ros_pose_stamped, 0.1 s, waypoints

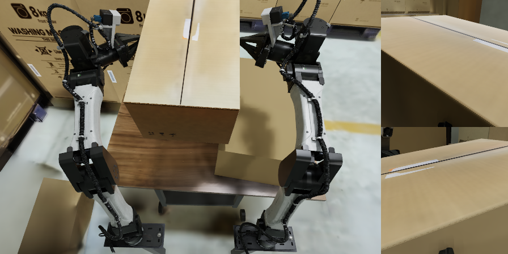R 464 -121 478, 43 90 0, 90 -43 0, 0. L 478 182 476, 56 -82 4, -83 -56 3, 0. Camera -117 5 891, 55 3 -83, 3 -100 -2
right_pose: {position: {x: 0.4636, y: -0.1208, z: 0.4778}, orientation: {x: -0.596, y: -0.378, z: -0.599, w: 0.378}}
right_gripper: {position: 0.0000}
left_pose: {position: {x: 0.4780, y: 0.1822, z: 0.4764}, orientation: {x: 0.619, y: -0.316, z: 0.632, w: 0.344}}
left_gripper: {position: 0.0000}

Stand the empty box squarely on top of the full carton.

right_pose: {position: {x: 0.4636, y: -0.1405, z: 0.4691}, orientation: {x: -0.625, y: -0.361, z: -0.572, w: 0.389}}
left_pose: {position: {x: 0.4704, y: 0.1419, z: 0.5039}, orientation: {x: 0.567, y: -0.357, z: 0.661, w: 0.340}}
